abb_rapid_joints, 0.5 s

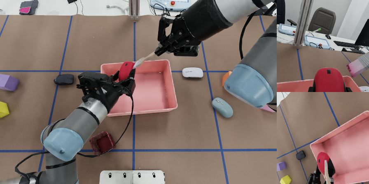R joints 48 -55 111 -75 132 98, 473 -84 352, 7 53 -85, -38 -77 -51, 6. L joints -15 -121 -95 -146 -50 -59, 471 23 208, 81 -42 -42, -30 -90 32, 56. Camera 228 -18 684, 34 -1 -94, -1 -100 1
T_ROB_R: MoveAbsJ [48.3,-55.0,111.2,-75.0,132.1,98.5], vmax, fine, tool0;
T_ROB_R: g_MoveTo 6.1;
T_ROB_L: MoveAbsJ [-15.1,-120.8,-95.1,-145.6,-50.3,-58.9], vmax, fine, tool0;
T_ROB_L: g_MoveTo 56.0;

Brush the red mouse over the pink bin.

T_ROB_R: MoveAbsJ [48.3,-55.2,111.3,-75.2,132.1,98.4], vmax, fine, tool0;
T_ROB_R: g_MoveTo 0.2;
T_ROB_L: MoveAbsJ [-16.4,-118.2,-94.7,-148.3,-53.1,-56.6], vmax, fine, tool0;
T_ROB_L: g_MoveTo 16.3;
